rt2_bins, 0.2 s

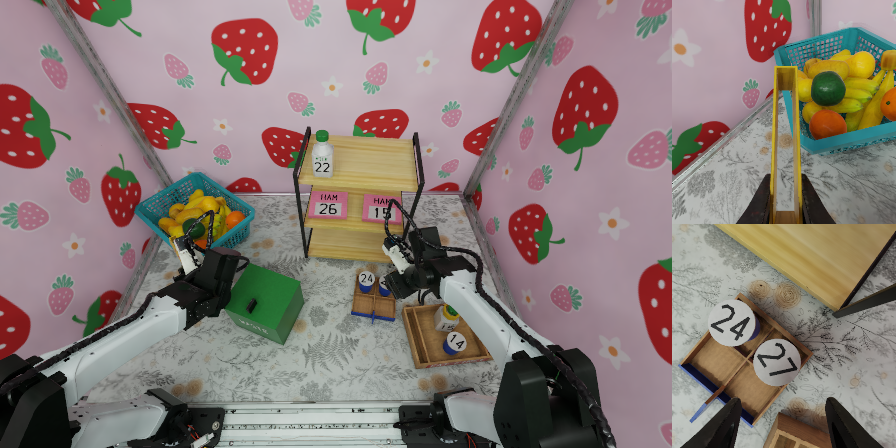R 312 -227 106, 41 22 -89, 49 -87 1, 59. L 324 317 169, 64 67 -37, 65 -73 -20, 17. Camera -52 -59 791, 63 0 -77, -1 -100 0

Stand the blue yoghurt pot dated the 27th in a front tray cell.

0 128 127 130 128 127 128 88 126 108 140 145 125 104 255
